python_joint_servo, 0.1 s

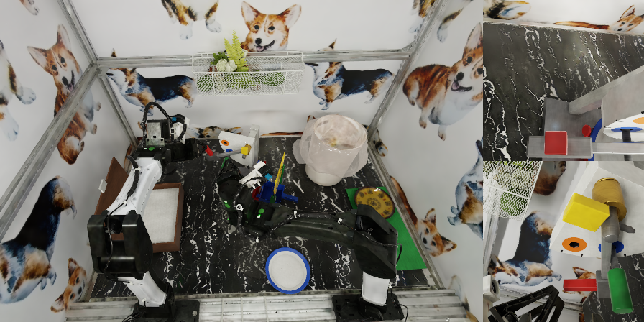R joints 64 108 81 17 58 77, 349 94 289, 99 11 -11, -6 -39 -92, 35. L joints -1 96 84 -28 32 -12, 460 204 256, 62 -55 -56, -28 -82 50, 39. Camera -128 69 894, 63 -1 -77, -3 -100 -1
right.servo_j([1.121, 1.881, 1.422, 0.290, 1.021, 1.337])
right.gripper.move(0.035)
left.servo_j([-0.023, 1.682, 1.466, -0.495, 0.561, -0.212])
left.gripper.move(0.039)

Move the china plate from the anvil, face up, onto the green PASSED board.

right.servo_j([1.093, 1.704, 1.339, 0.174, 0.860, 1.220])
left.servo_j([-0.019, 1.655, 1.414, -0.480, 0.572, -0.175])
left.gripper.move(0.040)
